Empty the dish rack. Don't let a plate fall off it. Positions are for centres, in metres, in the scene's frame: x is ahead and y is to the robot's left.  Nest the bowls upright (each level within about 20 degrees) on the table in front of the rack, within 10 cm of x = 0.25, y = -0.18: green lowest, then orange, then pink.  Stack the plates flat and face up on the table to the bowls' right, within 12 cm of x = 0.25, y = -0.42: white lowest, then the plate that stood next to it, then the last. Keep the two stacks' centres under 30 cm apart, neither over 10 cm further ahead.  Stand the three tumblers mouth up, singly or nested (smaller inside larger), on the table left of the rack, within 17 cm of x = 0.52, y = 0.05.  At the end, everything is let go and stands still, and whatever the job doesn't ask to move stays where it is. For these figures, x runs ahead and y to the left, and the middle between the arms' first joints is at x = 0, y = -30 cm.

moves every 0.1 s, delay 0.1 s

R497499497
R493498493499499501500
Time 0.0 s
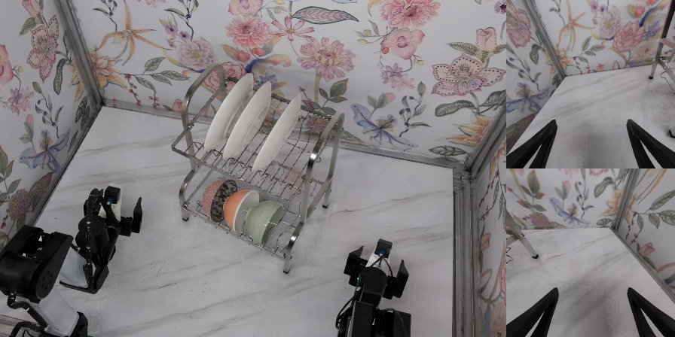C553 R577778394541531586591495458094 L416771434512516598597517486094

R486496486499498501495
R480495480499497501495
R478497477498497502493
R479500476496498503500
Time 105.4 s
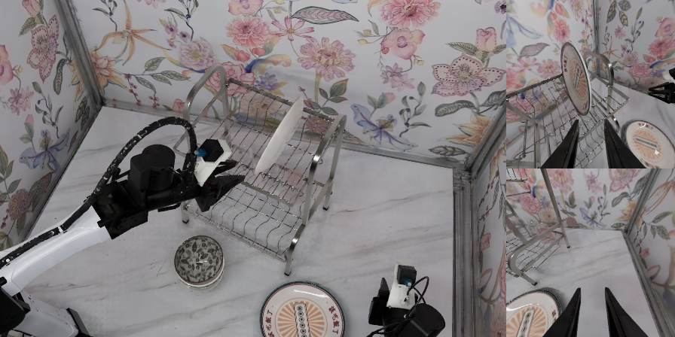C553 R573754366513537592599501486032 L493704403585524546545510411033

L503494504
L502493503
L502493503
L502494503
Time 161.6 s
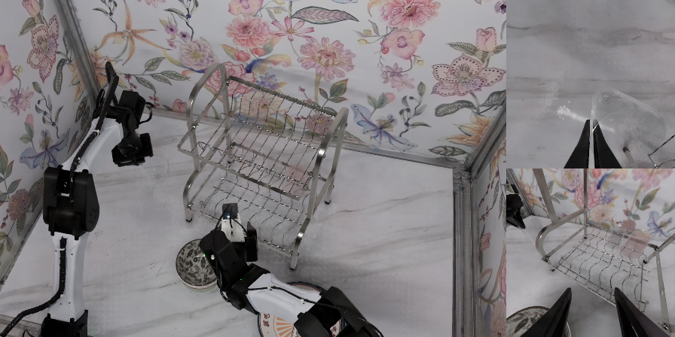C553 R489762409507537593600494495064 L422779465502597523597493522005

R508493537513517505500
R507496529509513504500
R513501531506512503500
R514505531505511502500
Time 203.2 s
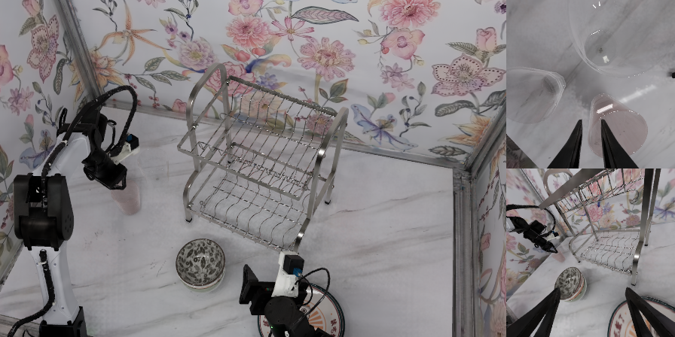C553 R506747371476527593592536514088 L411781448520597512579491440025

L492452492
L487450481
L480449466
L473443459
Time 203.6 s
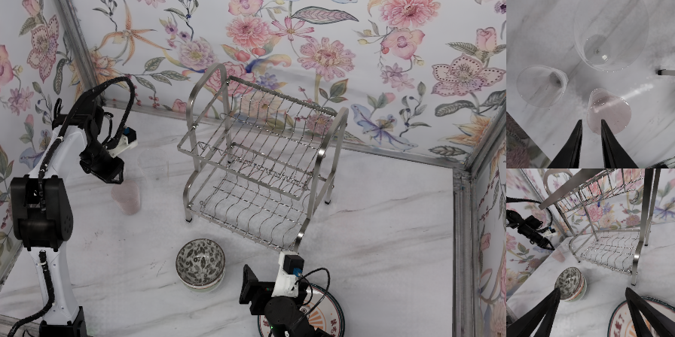C553 R506747371476527593592536514088 L409772445520598510579490440025

L470439456503501500500
L471443452
L482463462
L492479475499503499500
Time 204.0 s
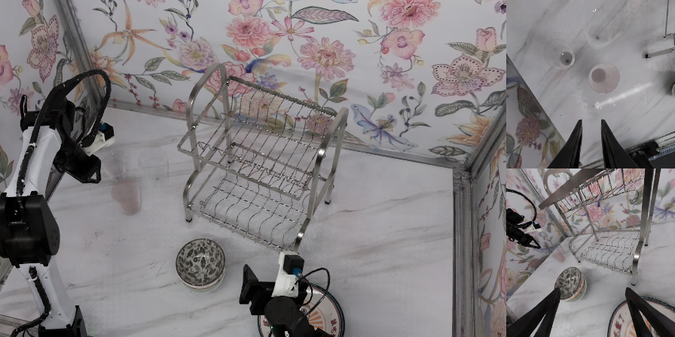C553 R506747371476527593592536514088 L399756435519597514581493441025

L499490486499503498500
L501493491
L502493493
L502492494
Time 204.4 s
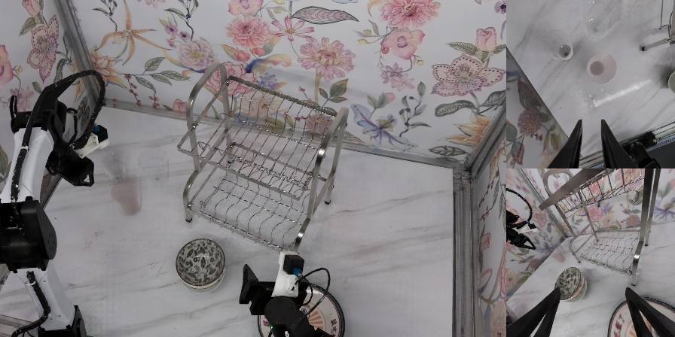C553 R506747371476526593592536514088 L399755433519597512580492440025

L502492494
L501492496
L500493498
L500496499
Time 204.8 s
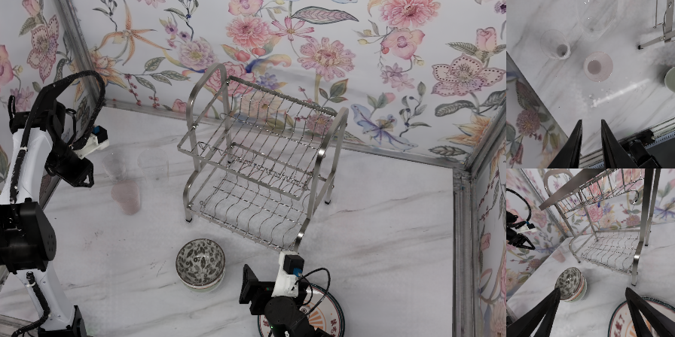C553 R506746371476526593592536514088 L399754431520597513579491439025

hold
hold
hold
hold
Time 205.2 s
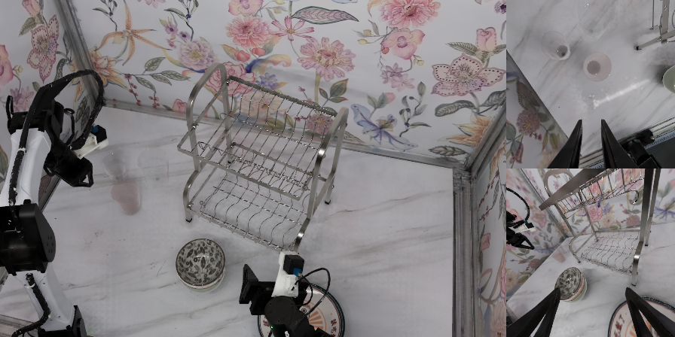C553 R506746371476526593592536514088 L399753431521597513579491439025

hold
hold
hold
hold
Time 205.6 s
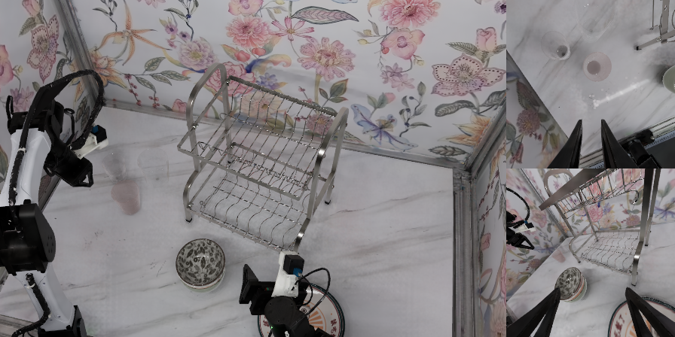C553 R506746371476526593592536514088 L399753431521597513579491439025

hold
hold
hold
hold
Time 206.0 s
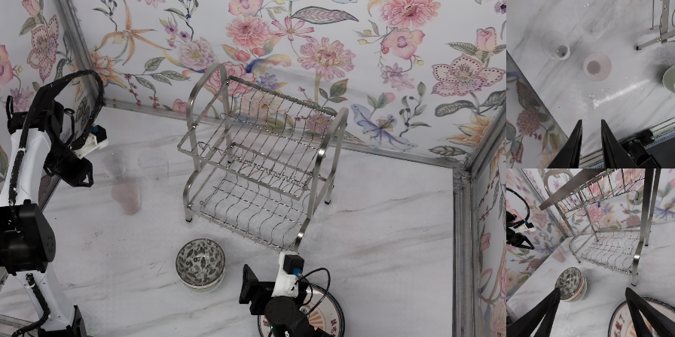C553 R506746371476526593592536514088 L399753431521597513579491439025

hold
hold
hold
hold
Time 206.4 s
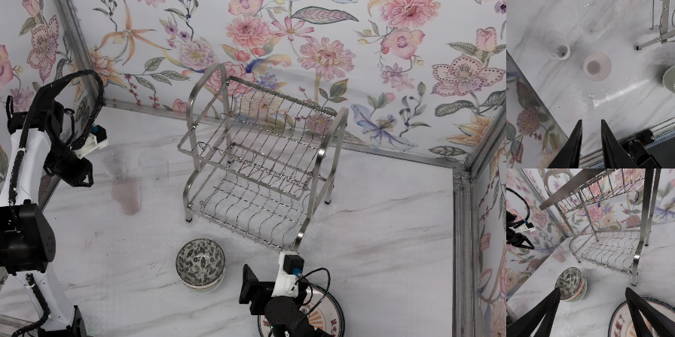C553 R506747371476526593592536514088 L399753431521597513579491439025

done
